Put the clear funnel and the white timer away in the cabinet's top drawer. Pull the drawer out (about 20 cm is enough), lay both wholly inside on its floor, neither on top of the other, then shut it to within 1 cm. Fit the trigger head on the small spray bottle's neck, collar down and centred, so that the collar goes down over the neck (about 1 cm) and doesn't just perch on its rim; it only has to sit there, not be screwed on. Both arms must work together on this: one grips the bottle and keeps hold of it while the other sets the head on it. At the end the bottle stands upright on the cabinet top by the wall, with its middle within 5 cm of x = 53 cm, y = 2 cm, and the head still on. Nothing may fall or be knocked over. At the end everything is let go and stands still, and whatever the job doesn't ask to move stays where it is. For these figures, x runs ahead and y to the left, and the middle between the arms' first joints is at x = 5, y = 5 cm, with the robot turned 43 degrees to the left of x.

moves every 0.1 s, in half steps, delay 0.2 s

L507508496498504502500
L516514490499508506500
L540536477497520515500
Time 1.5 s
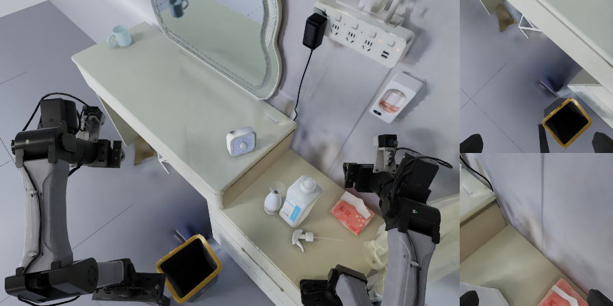C556 R590662350499558581600503499092 L415658354504588548600498497092

L557548464501532522500
L577558452507546531500
L585566448512556536500
L591574450517566539500
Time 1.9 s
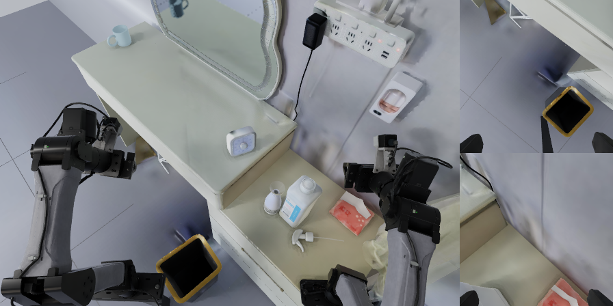C556 R590662350499558581600503499092 L426669348505591541598503480092

L591578457520568541500
L592580465525570539500
L594578470529570538500
L597576474535570535500
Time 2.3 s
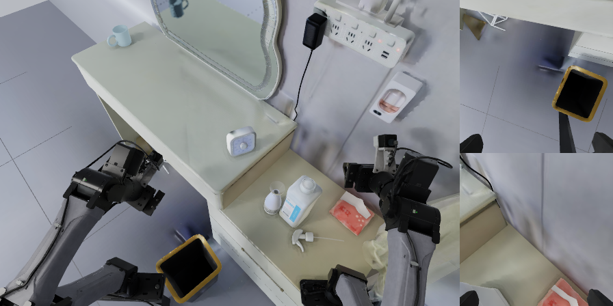C556 R590662350499558581600503499092 L444685335506591540579521442092

L601574477540570530500
L606572478543568525500
L612570477546566522500
L618570477548564520500
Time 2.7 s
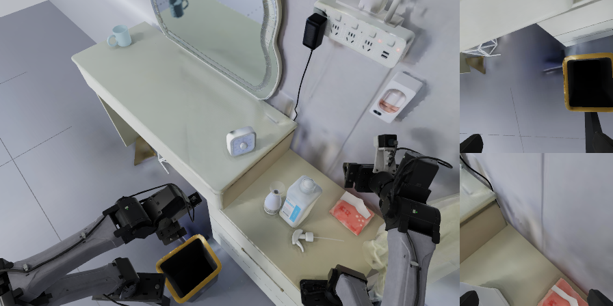C556 R590662350499558581600503499092 L460702325509588546540539417092

L624570476551562515500
L627568473553558508500
L635562469554556502500
L639560464554552496500
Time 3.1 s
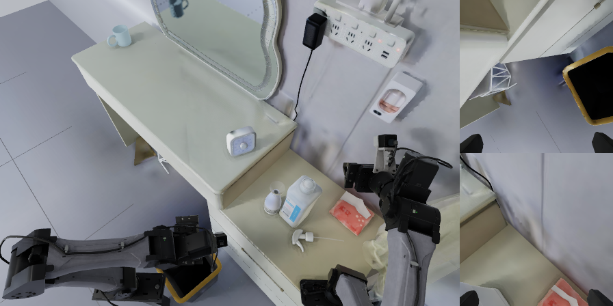C556 R590662350499558581600503499092 L477719317516581556499557418092

L643558459555550491500
L644556455554546486500
L645554453555542481500
L647548454556536475500
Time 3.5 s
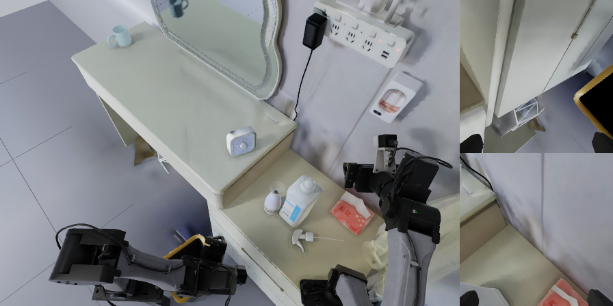C556 R590662350499558581600503498092 L495735307530570565471572437092

L657540452554532467500
L653524461551524462500
L637514471550516460500
L601494485541508466500
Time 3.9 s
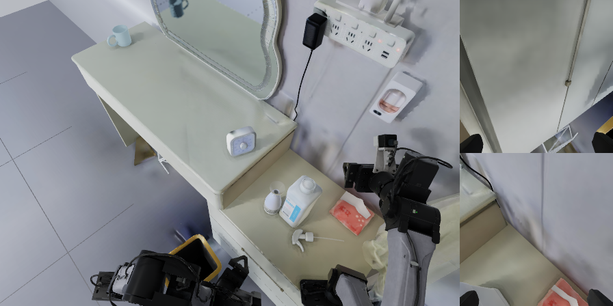C556 R590662350499558581600503498092 L514752299547553571461584463092

L572484494535502472500
L543470498524498478500
L527470500514496482500
L512478499510496490500
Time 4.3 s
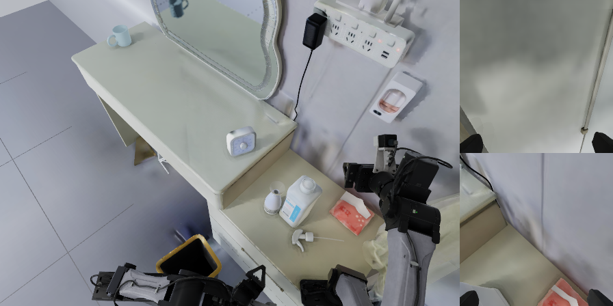C556 R590662350499558581600503498092 L526755297556536575469593479092

L506484501508496492500
L504488501507496494500
L502490500505496495500
L502494500505496497500
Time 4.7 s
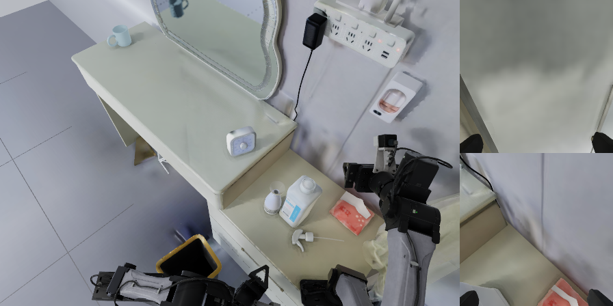C556 R590662350499558581600503498092 L528753297557532576472594481092

hold
hold
hold
hold
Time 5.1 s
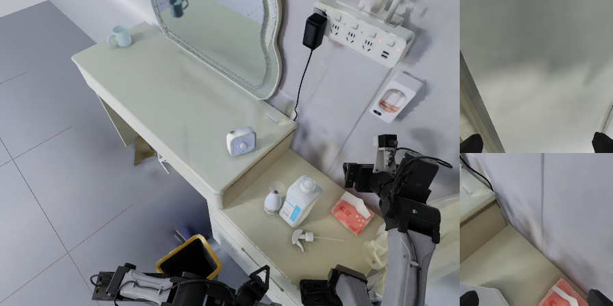C556 R590662350499558581600503498092 L528752297556529577474595483092

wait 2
L497502513498498500500
L494502528498494500500
L491502549498488500500
L487502567498484500500
L485502567498482500500
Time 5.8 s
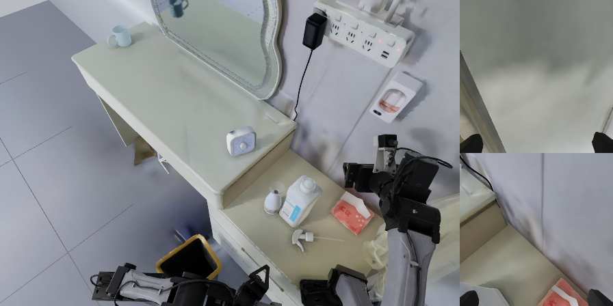C556 R590662350499558581600503498092 L528752299555529578475595483092

L487502558498486500500
L491502533498492500500
L494500518
L495512513496496501500
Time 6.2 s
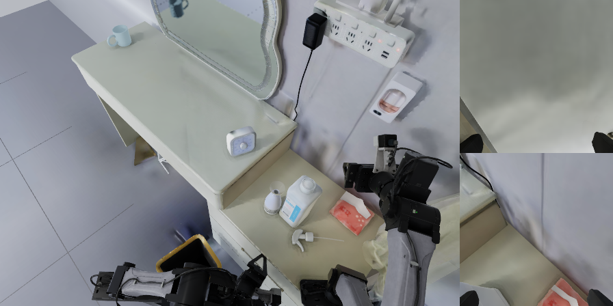C556 R590662350499558581600503498092 L526752307549529582476595481092

L494522512495496503500
L492534512493496506500
L492542508492498508500
L490536509492498510500
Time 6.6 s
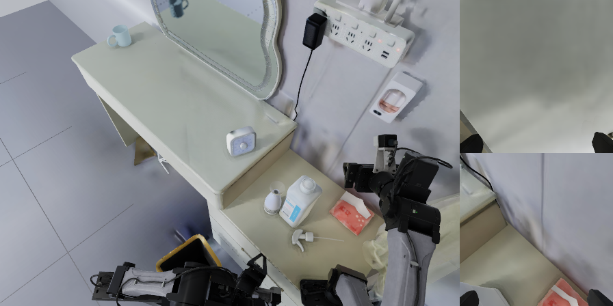C556 R590662350499558581600503498092 L527753308548529583477595480092

L487532507492500510500
L482544504489500517500
L478554501485502524500
L472566494480502529500
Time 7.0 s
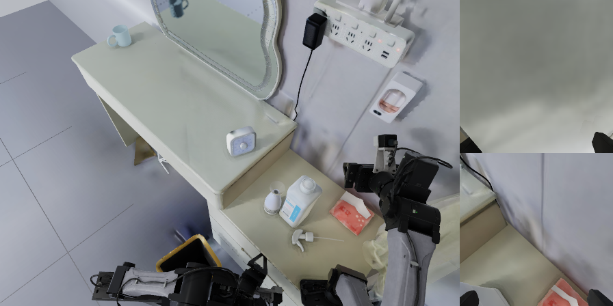C556 R590662350499558581600503498092 L527754308548529583479595478092

L465578490477504536500
L455576484478506538500
L446574479480508539500
L437576473481510541500
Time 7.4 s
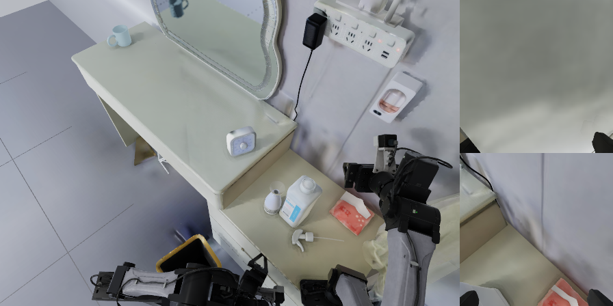C556 R590662350499558581600503498092 L528754308545529584484596475093

L430576471483510543500
L422578464482510545500
L419580459482512545500
L411582453478514548500
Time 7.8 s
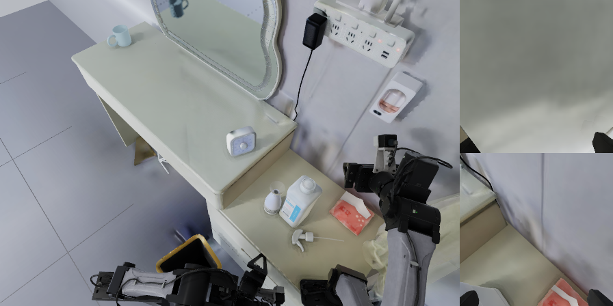C556 R590662350499558581600503498092 L527754306544530584486595473093

L408584449477514550500
L403584444475514551500
L398586441475514551500
L392586439473514553500
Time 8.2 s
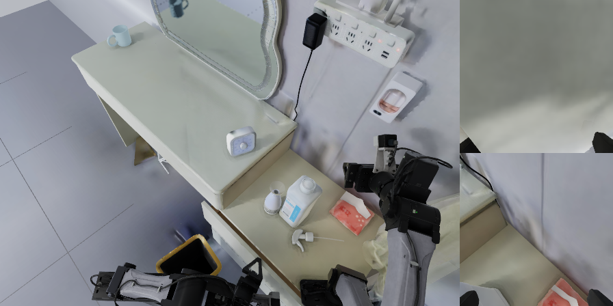C556 R590662350499558581600503498092 L522754301544531585485595473093

L389584435471514554500
L386584432469514554500
L384584430468512557500
L383582428466510557500
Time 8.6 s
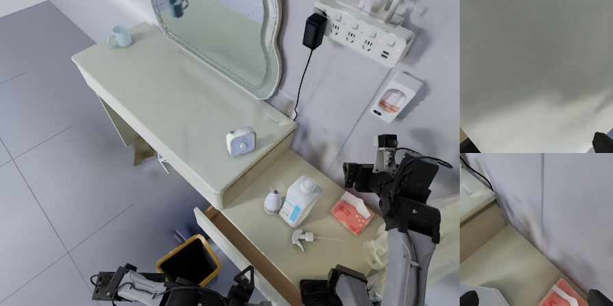C556 R590662350499558581600503498092 L514754295544531584483595474093

L381582427463508556500
L380582425461506556500
L380580423459502554500
L381580420457500553500
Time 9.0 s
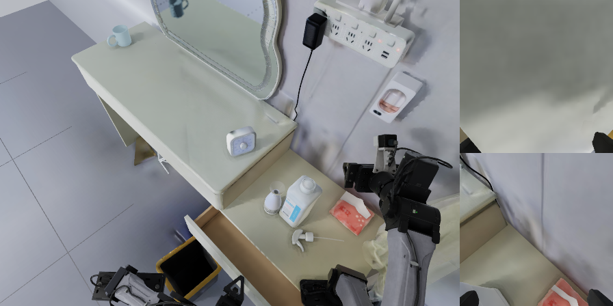C556 R590662350499558581600503498092 L506754287547531583478595477093

L381580420454494551500
L383580420452488550500
L385578420451484548500
L393562426454480543500
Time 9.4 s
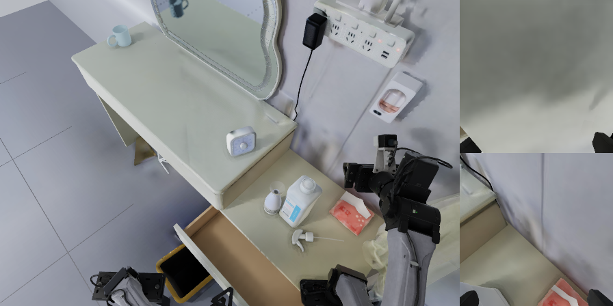C556 R590662350499558581600503498092 L496753279551533579470593481093

L402544430457476538500
L418510445465474528500
L433478460471472517500
L449468475478474511500
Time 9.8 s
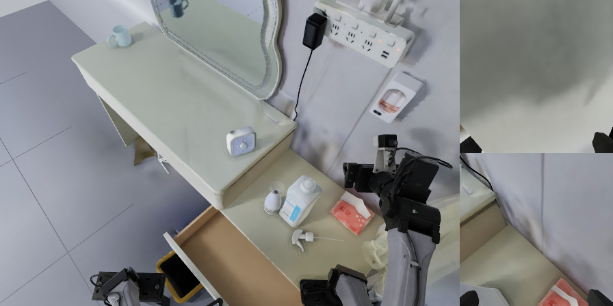C556 R590662350499558581600503498092 L487753271551539577463590478093

L461460490489480507500
L465462508500484510500
L468464522507488511500
L472464523509490512500
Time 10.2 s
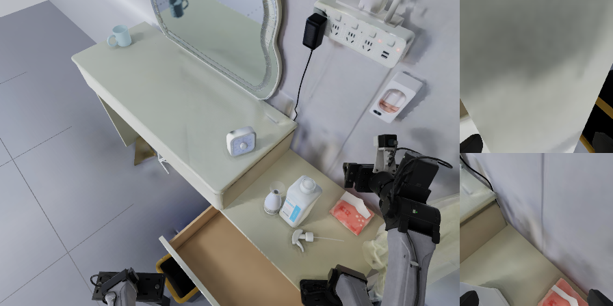C556 R590662350499558581600503498092 L484752265546549574466587464093

L476464520509492510500
L478464519509492510500
L478464519509492510500
L480468519510494510500
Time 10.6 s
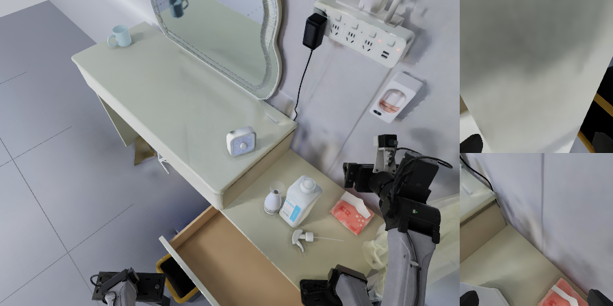C556 R590662350499558581600503498092 L483752265544550575466586462093

L480476521513496511500
L482484520513498511500
L488488517510498510500
L491492512508500506500
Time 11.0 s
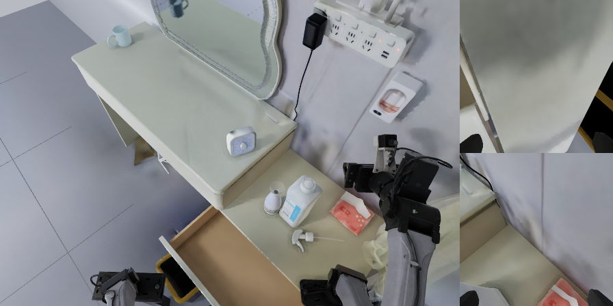C556 R590662350499558581600503498092 L482749266541550576465586462093

L496494509505500503500
L497496505
L499498504
hold
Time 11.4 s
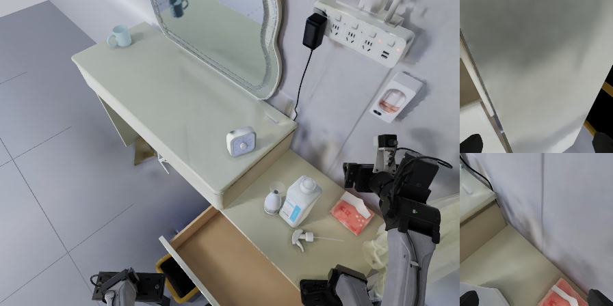C556 R590662350499558581600503498092 L481748267540549578463586465093

hold
hold
hold
hold
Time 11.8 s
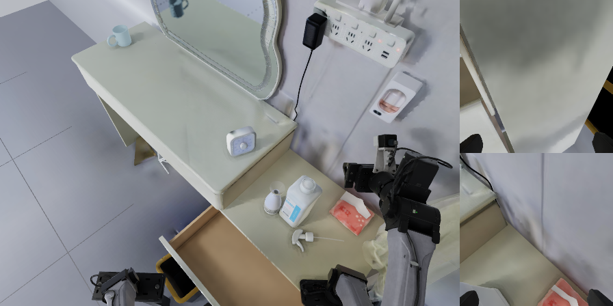C556 R590662350499558581600503498092 L481748267540549578463586465093

hold
L502490498
L501478496
L498448500491496504500
L494424508482490512500
L497406533461480525500
L501402557445472537500
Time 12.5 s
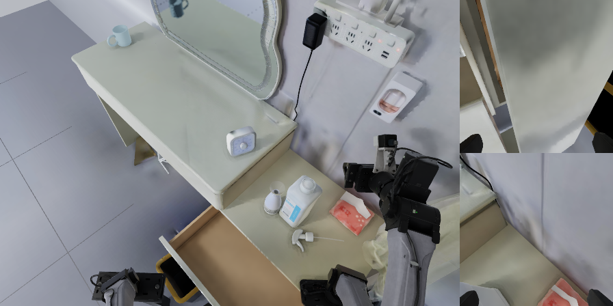C556 R590662350499558581600503498092 L481741266540553575465584459093

L512408588441474536500
L520418596441484530500
L529432600447498520500
L540440595451508511500
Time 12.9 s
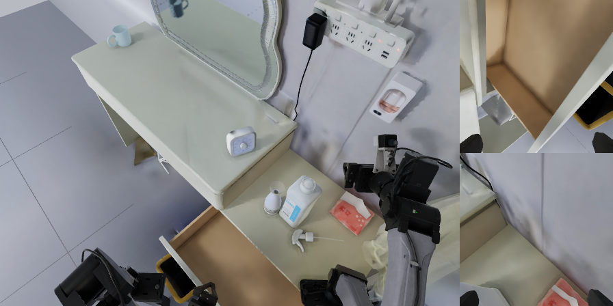C556 R590662350499558581600503498092 L485722280521577560474564427093

L562438591456516498494
L585430585459522483494
L604424587462530468493
L616418593466534459500
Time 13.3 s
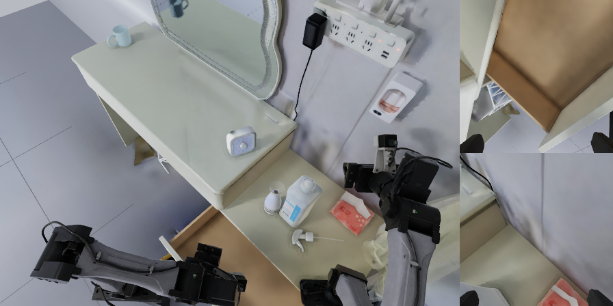C556 R590662350499558581600503498092 L487712301512589543479545413088

L627414596471540447500
L636408602476542440500
L639412608477544435495
L643418613479546433495
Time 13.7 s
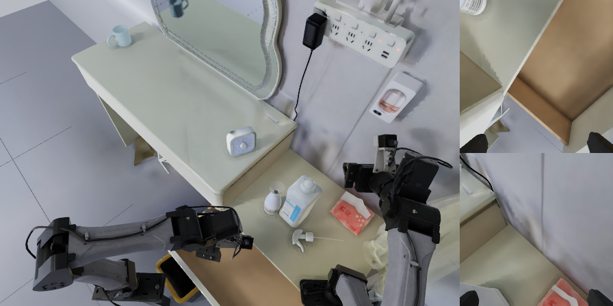C556 R590662350499558581600503498092 L494701320527592528483533407084

L643420615473542426500
L642420617467540419500
L636428600455534418500
L625436580447530420500
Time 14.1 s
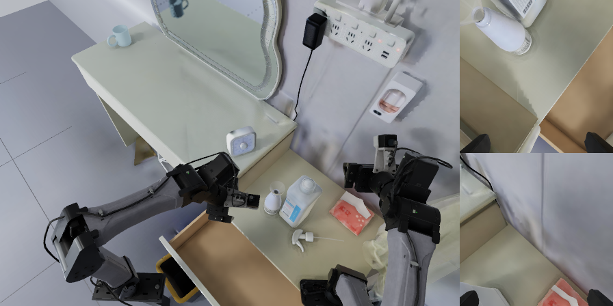C556 R590662350499558581600503498092 L507693340550586509483520404080

L605448546454526433500
L583454524465524444500
L563460506480520457500
L550464505490514467500
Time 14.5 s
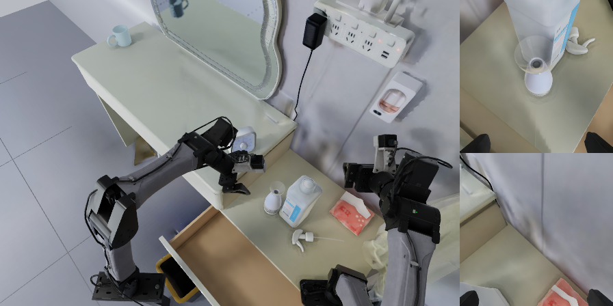C556 R590662350499558581600503498092 L517690351570570487482500402080

L540472505496512474500
L537478510501510477500
L536480514501508479500
L534482515504508481500
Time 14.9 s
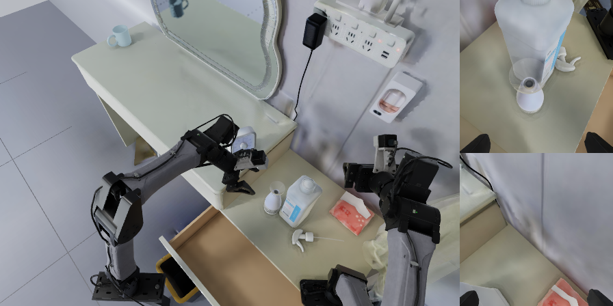C556 R590662350499558581600503498092 L520688350573565481478495402080

L530484516504506483500
L524486513505504485500
L517488511506504488500
L512490508505502493500
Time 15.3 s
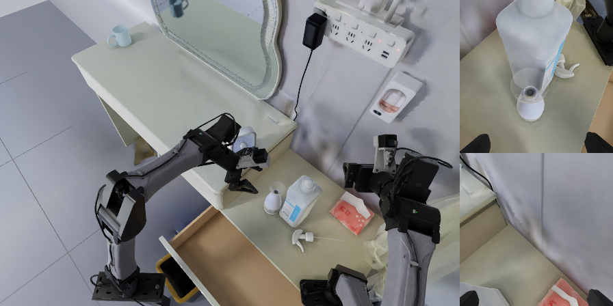C556 R590662350499558581600503498092 L523687350576561478476495403080

L506494507
hold
hold
L498504500
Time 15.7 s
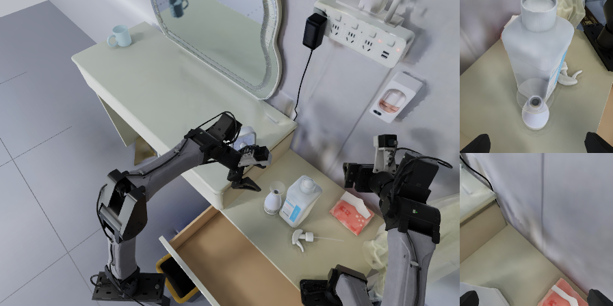C556 R590662350499558581600503498092 L524685351578558478475498403080

L498504500
L498504500
L498504500
L498504500
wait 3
L510510498
L521518495
L545534492
L567546487
L574550481502498500495
L568548484502498500495
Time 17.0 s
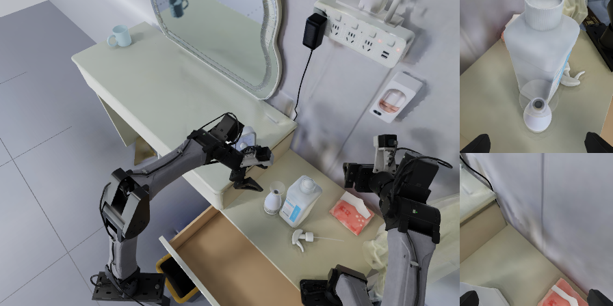C556 R590662350499558581600503498092 L529689351578558478474498403080

L550538493502496500495
L538534497502494502500
L524524499502494502500
L514514499
